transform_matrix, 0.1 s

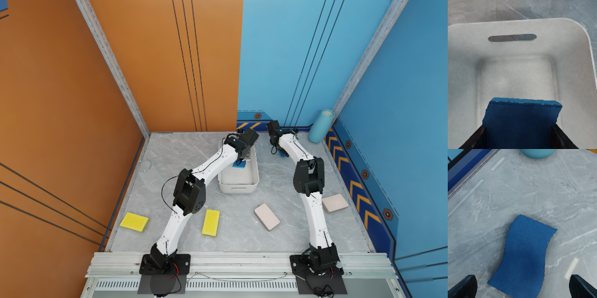R 573 -289 66, 40 -54 -74, -81 -59 -1, 85. L 468 -7 140, 58 -2 -82, -4 -100 0, 53. Camera -113 56 881, 64 1 -77, 1 -100 -1
right matrix: 0.430 -0.811 0.397 0.573 -0.603 -0.585 -0.542 -0.289 0.672 -0.006 -0.741 0.066; gripper: 0.085
left matrix: 0.815 -0.040 0.578 0.468 -0.035 -0.999 -0.019 -0.007 0.578 -0.005 -0.816 0.140; gripper: 0.053

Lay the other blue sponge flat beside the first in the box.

right matrix: 0.431 -0.811 0.396 0.573 -0.604 -0.585 -0.541 -0.290 0.671 -0.006 -0.742 0.066; gripper: 0.084
left matrix: 0.780 0.013 0.626 0.473 0.013 -1.000 0.004 -0.012 0.626 0.005 -0.780 0.153; gripper: 0.036
